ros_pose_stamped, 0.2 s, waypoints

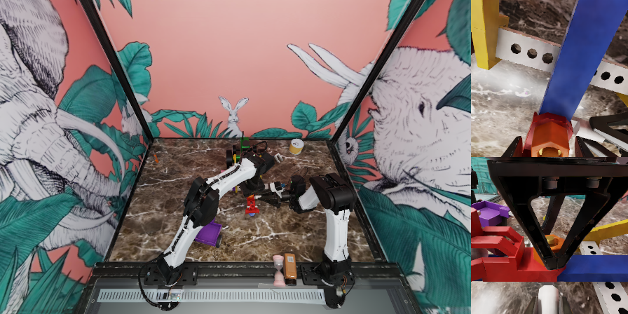R 313 -62 55, -2 100 -7, 100 3 1, 16. L 308 -12 86, 0 0 -100, 34 -94 0, 41. Camera -118 71 880, 63 -2 -77, 0 -100 2
right_pose: {position: {x: 0.3127, y: -0.0620, z: 0.0552}, orientation: {x: -0.506, y: -0.526, z: -0.480, w: 0.486}}
right_gripper: {position: 0.0160}
left_pose: {position: {x: 0.3084, y: -0.0122, z: 0.0859}, orientation: {x: -0.985, y: -0.174, z: 0.000, w: 0.001}}
left_gripper: {position: 0.0410}

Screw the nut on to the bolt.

right_pose: {position: {x: 0.3125, y: -0.0619, z: 0.0551}, orientation: {x: -0.506, y: -0.526, z: -0.480, w: 0.486}}
right_gripper: {position: 0.0003}
left_pose: {position: {x: 0.3095, y: -0.0131, z: 0.0878}, orientation: {x: -0.985, y: -0.175, z: -0.004, w: -0.004}}
left_gripper: {position: 0.0412}
